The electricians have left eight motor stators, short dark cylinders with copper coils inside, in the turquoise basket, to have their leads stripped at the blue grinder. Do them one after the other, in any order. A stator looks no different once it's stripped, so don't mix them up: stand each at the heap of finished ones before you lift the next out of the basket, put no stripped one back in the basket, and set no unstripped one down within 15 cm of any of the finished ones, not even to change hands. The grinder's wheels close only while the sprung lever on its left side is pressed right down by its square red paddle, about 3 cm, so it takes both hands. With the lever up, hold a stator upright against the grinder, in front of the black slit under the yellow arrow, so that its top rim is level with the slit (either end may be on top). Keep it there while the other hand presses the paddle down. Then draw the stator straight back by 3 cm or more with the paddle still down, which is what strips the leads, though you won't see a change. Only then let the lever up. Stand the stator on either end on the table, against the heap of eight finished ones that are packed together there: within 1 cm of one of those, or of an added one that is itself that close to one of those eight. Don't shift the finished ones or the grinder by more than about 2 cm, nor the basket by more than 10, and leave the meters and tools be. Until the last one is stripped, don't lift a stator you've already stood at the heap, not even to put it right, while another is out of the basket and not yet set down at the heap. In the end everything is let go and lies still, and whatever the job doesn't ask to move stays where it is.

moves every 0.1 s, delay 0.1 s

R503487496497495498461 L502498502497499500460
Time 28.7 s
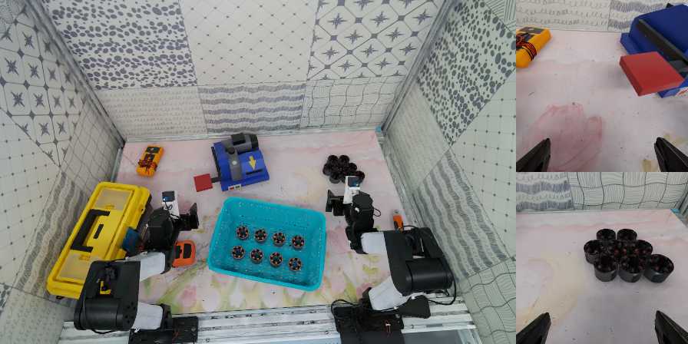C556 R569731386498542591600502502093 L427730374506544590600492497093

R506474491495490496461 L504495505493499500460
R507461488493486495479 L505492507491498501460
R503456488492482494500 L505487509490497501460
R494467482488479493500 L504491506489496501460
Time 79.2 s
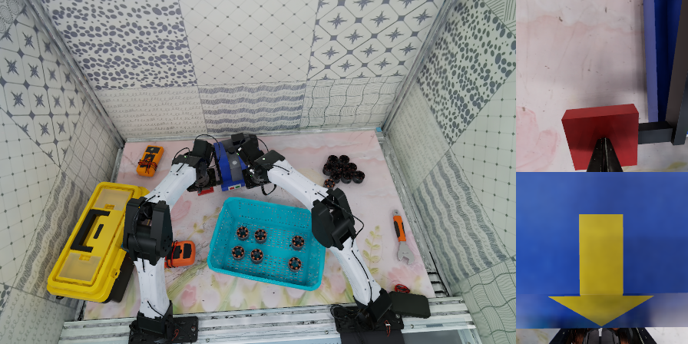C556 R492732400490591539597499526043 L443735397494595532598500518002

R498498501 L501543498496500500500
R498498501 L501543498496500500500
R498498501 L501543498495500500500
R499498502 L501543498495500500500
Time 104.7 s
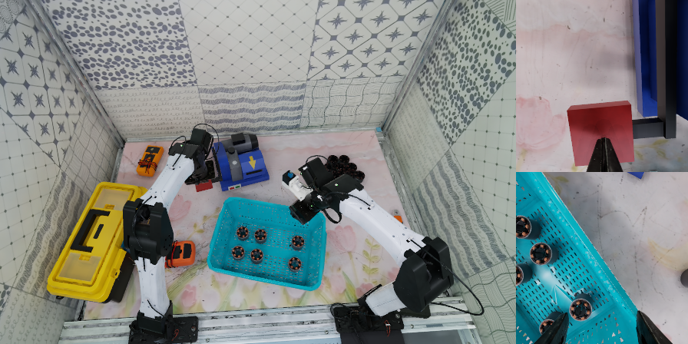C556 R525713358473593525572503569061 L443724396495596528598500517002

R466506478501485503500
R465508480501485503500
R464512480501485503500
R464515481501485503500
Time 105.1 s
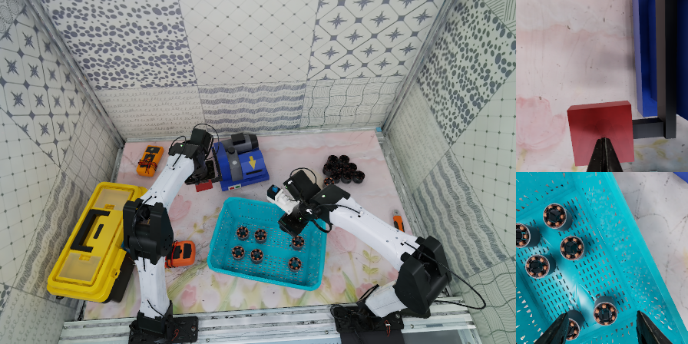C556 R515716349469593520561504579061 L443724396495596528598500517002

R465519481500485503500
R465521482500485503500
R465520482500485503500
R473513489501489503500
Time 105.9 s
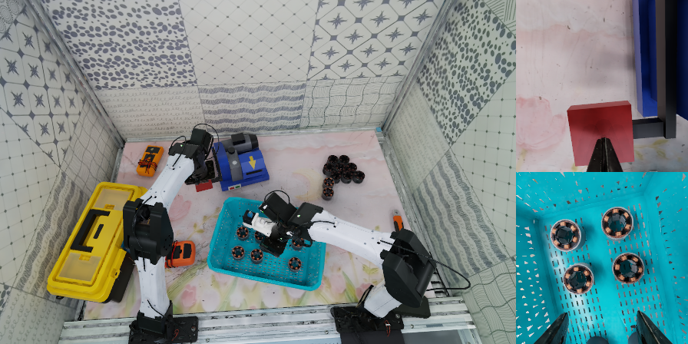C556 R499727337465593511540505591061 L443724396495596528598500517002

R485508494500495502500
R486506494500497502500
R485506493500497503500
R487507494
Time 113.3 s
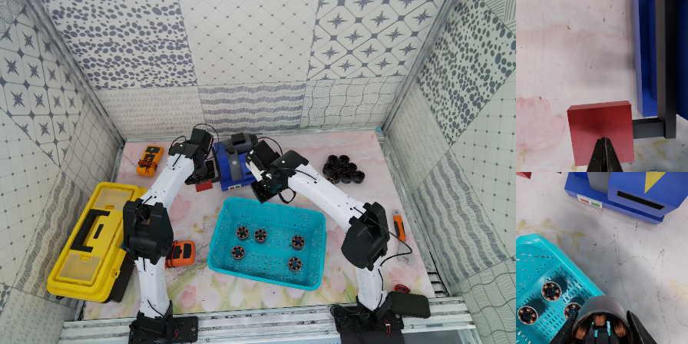C556 R498711374480595525584503554043 L443724396495596528598500517002

R501505539506518499490
R498514533506518499490
R494519529506518499490
R492519523505516500490
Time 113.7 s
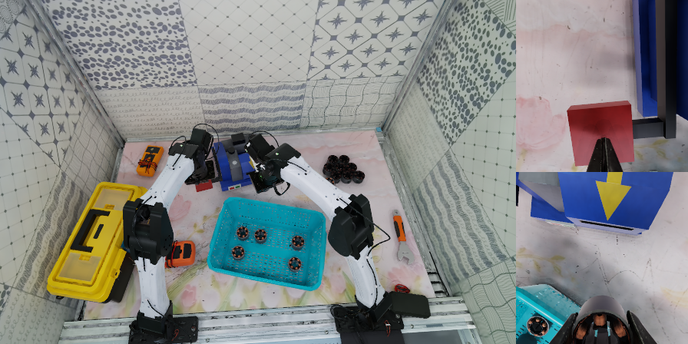C556 R498717385488595528592500539043 L443724396495596528598500517002

R489515521506513500490
R488508517507510501490
R490498514508506501490
R491495513507504501490
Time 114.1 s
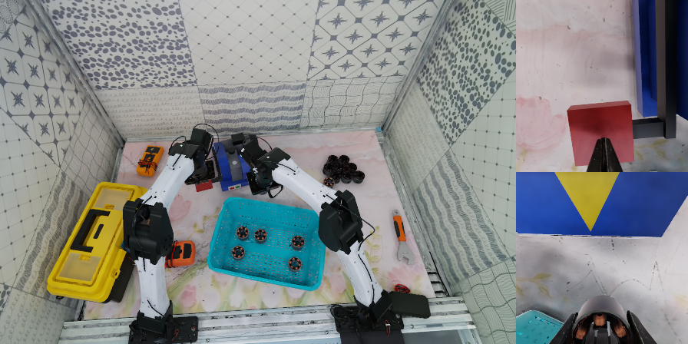C556 R497728388494596527596498528043 L443724396495596528598500517002

R492494514506502501490
R493497514506502501490
R495498512505501500490
R496497511505501500490
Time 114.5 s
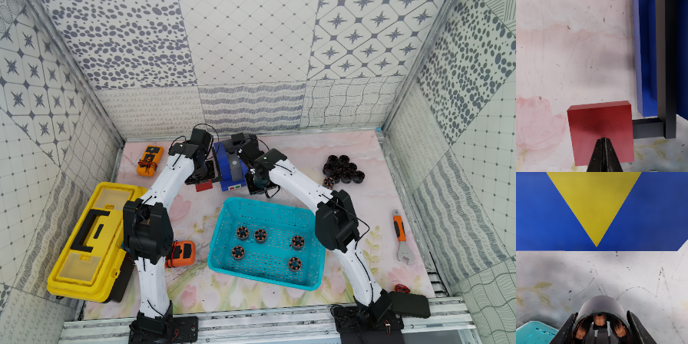C556 R495730390494596528596498526043 L443724396495596528598500517002

R496497512505501500490
R496496513505501500490
R496495513505501500490
R497492512505501500490
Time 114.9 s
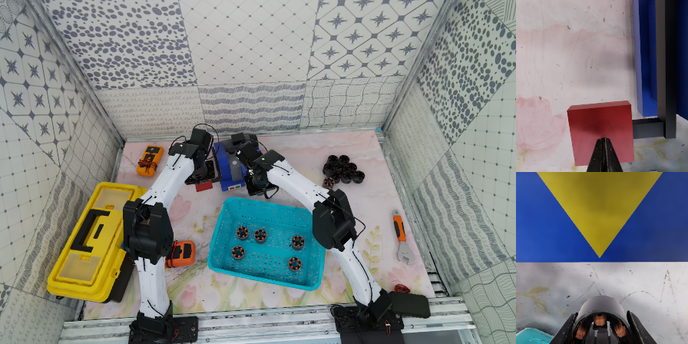C556 R495733391495596527596498526043 L443724396495596528598500517002

R499489509505501500490
R500488508505501500490
R500488507505501500490
R500488507505501500490
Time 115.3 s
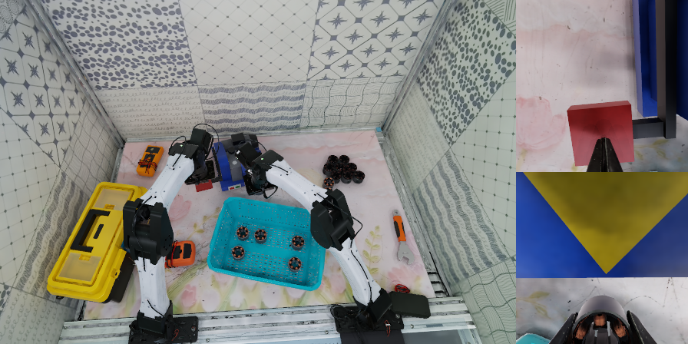C556 R494734391495596527596498526043 L443724396495596528598500517002

R500488507505501500490
R500488507505501500490
R500489506504501501490
R499491504503500501490
R499492503
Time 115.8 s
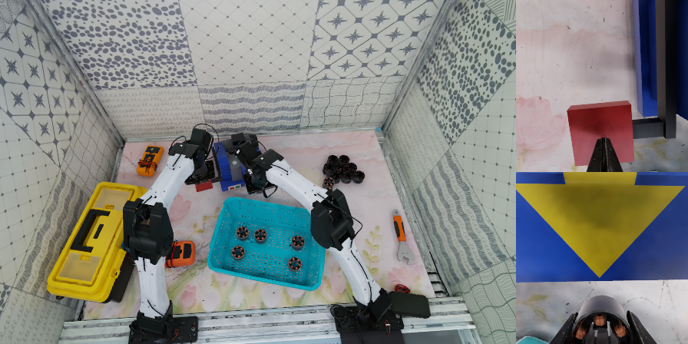C556 R494733393496596529597496526043 L443724396495596528598500517002

R499493502
R499493502
R499494501
R499494500
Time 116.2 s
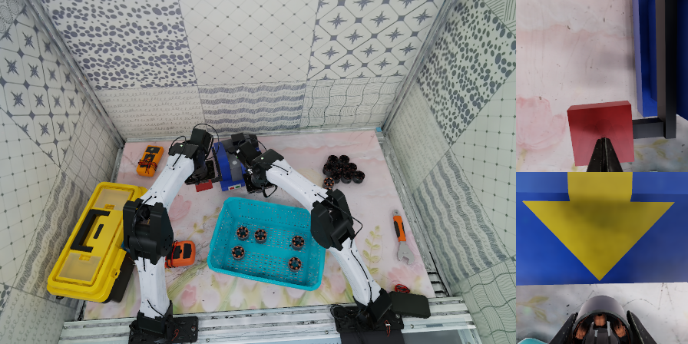C556 R494733393496595530597496526043 L443724396495596528598500517002

R500494500
R500494500
R499495500
R500496500
R500498500
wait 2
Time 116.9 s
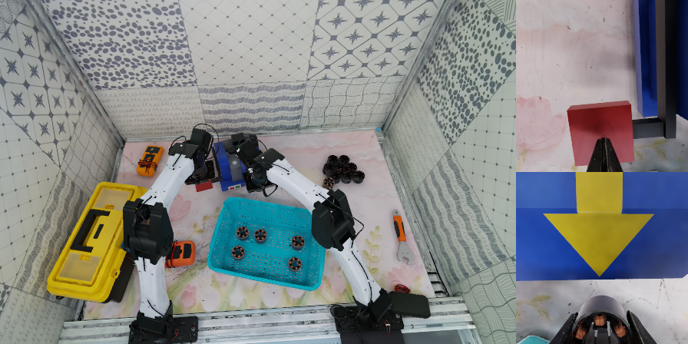C556 R494731393495595531597497526043 L443724396495596528598500517002

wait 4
R498502506503500502490
R497501512506500504490
R496503516507500504490 L500501500
R495503518507500504490 L500501500
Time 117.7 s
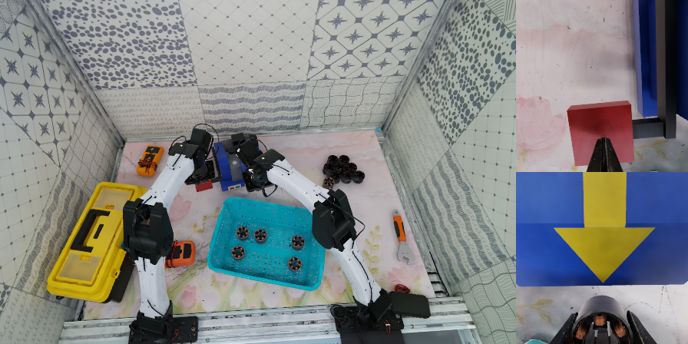C556 R493731395493594534597498526043 L443724396495596528598500517002

R495503518507500504490
R496504516506499504490
R497507510504499502490
R497505506
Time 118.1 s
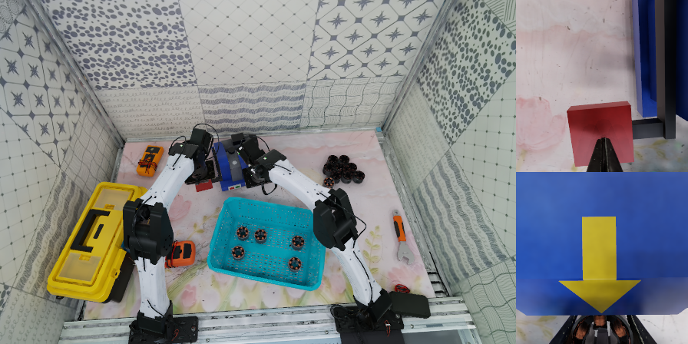C556 R492731400489591540597501525043 L443724396495596529598500517002

R497503502
R498504501500499500490
R499504501 L500505500
R499504500 L499510500
R499504500 L499520500
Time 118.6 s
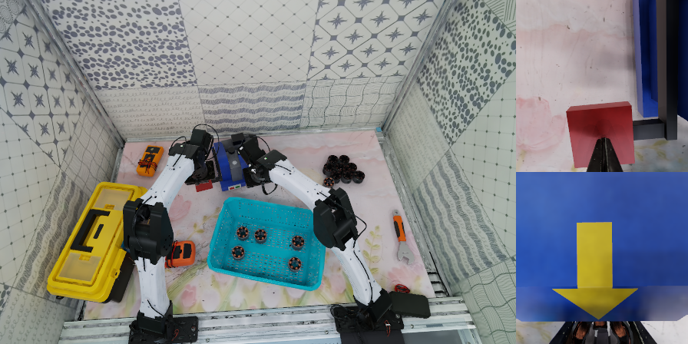C556 R492731400488591540597501525043 L443725396495596528598500517002

R499504500 L500526501
R499504500 L501530503
R499504500 L501533503
R499503500 L501528502
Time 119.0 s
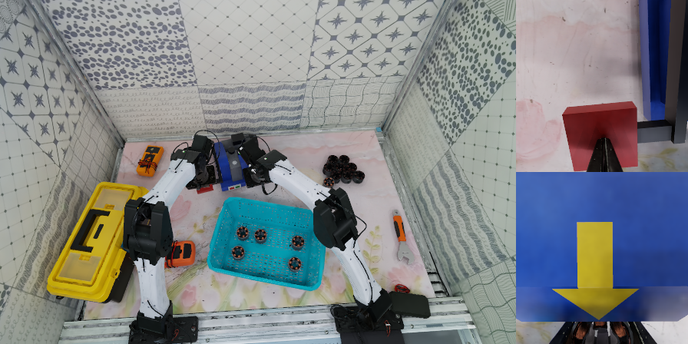C556 R492731400488591540597501526043 L443731396495596529598500517002

R499502500 L501528502
L501529501
L501531501
L501529500
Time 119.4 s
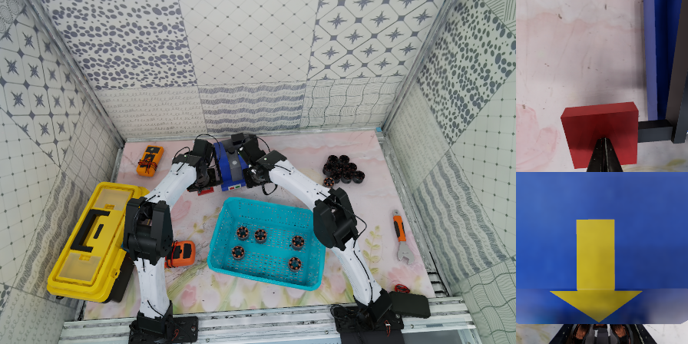C556 R492732400488591540597501526043 L443735396494595531598500518002

L501530500497500500500
L501533500497500500500
L501536500496500500500
L501539500496500500500
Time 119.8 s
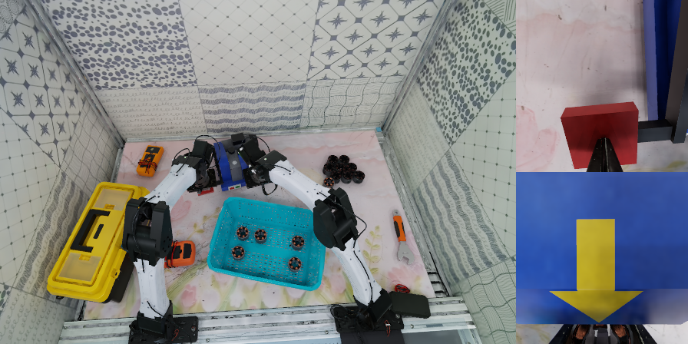C556 R492732400488591540597501526043 L443735396495595532598500518002

L501542500496500501500
L501543500495500501500
L501543500495500501500
L501543500495500501500
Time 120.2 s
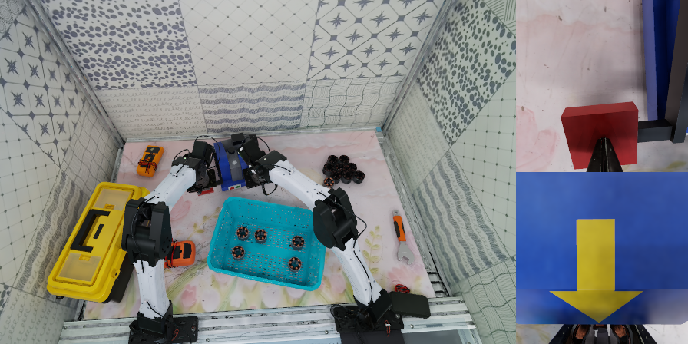C556 R492732400488591540597501526043 L443735396495594533598499518002

L501543500495500501500
L501543500495500501500
L501543500495501501500
L501543500495501501500
L501543500494500501500
L501543500494500501500
R503502493497500498490 L501543500494500501500
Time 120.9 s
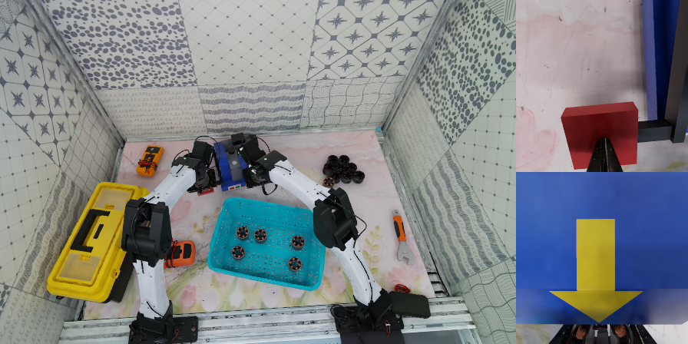C556 R492732400488591540597501526043 L443735396495594533598499518002

R506503485494501496490 L501543500494500501500
R508503478491501494490 L501543500494500501500
R510502471489500492490 L501543500494500501500
R509499468488500492490 L501543500494500501500
R506495468489500492490 L501543500494501501500
R504490471491500493490 L501543500494500501500
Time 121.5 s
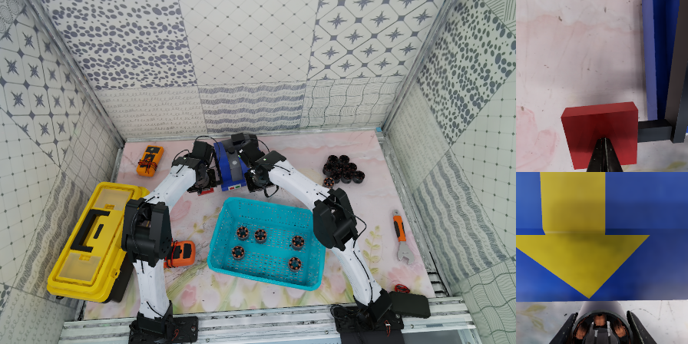C556 R494733395493594533597498526043 L443735396495594533598499518002

R504489473492501494490 L501543500494500501500
R511480481496501496490 L501543500494500501500
R518470489499502499490 L501543500494500501500
R529467493501503500490 L501543500494500501500
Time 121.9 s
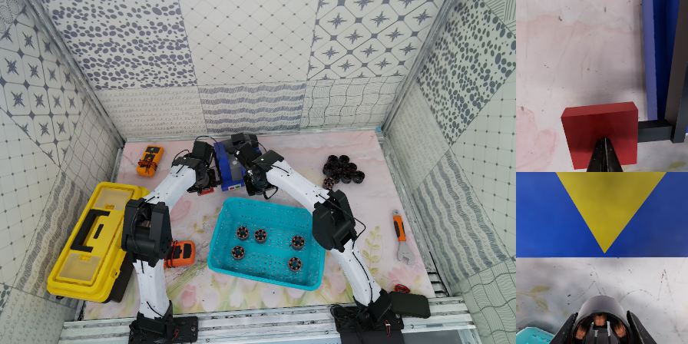C556 R495731390496596529596496527043 L443735396495594533598499518002

R539470493500503499490 L501543500494500501500
R547482494498503498490 L501528500494501501500
R548492495497502497490 L501513500494501501500
R546498493497501497490 L501499500494500501500
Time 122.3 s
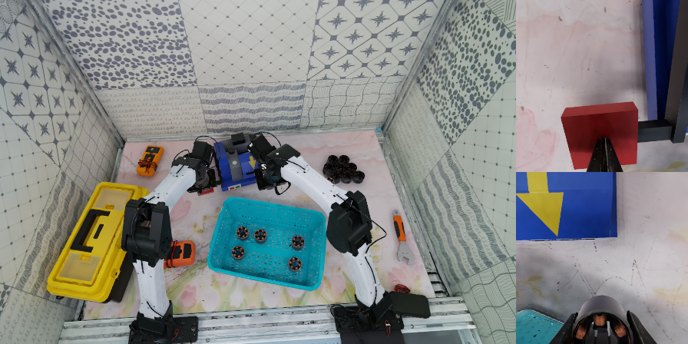C556 R505721390495595531597498522043 L443735396495594533598499518002

R543498493499500498490 L501485500495500501500
R541496494 L501476500496500501500
R539495495502499500490 L500474497495500501500
R539496497502499501490 L499487493494500501500
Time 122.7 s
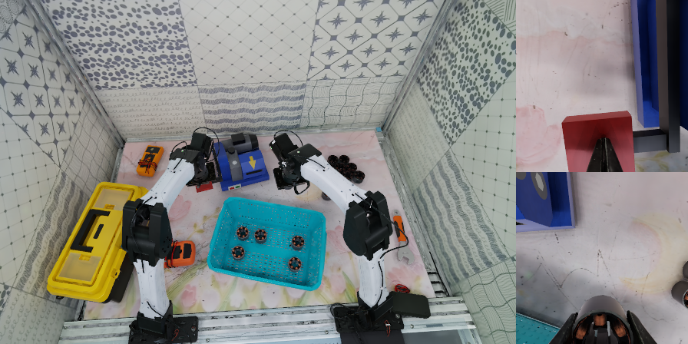C556 R521721389497595531598497519043 L443726398495594534598499518002

R539500497502499501490 L498499492493500501500
R539502498 L499508492493500501500
R540505498501499501490 L500508495495500501500
R538506497501499501490 L501507498496500501500
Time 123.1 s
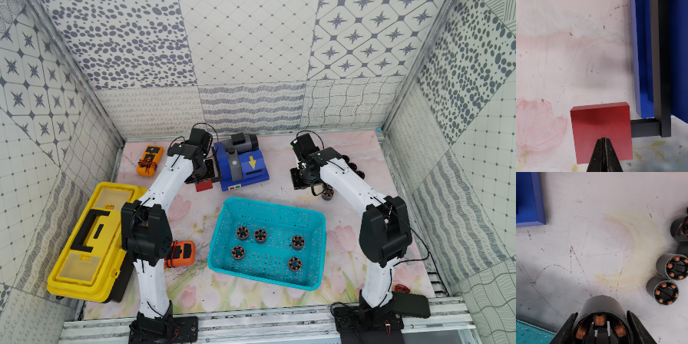C556 R534721389496594533598498517043 L443722397494595531598500518002

R537508497502499501490 L501506499497500500500
R536507497 L501506500
R536506498502498501490 L500505499
R537505499502499501490 L501502500
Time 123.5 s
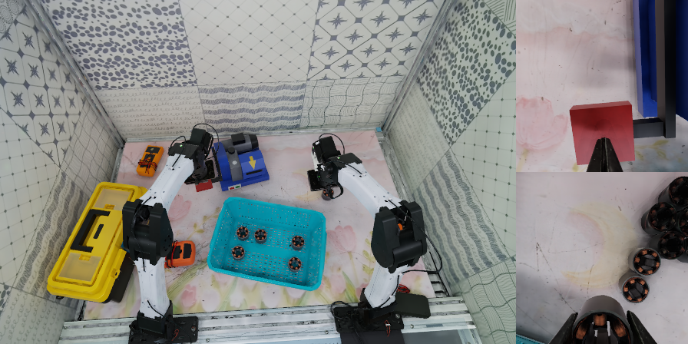C556 R548724389496593535599498515043 L443723396494596529598501518002

R537505498502499502490
R537505498
R536504497502498502490
R535504497502498502490
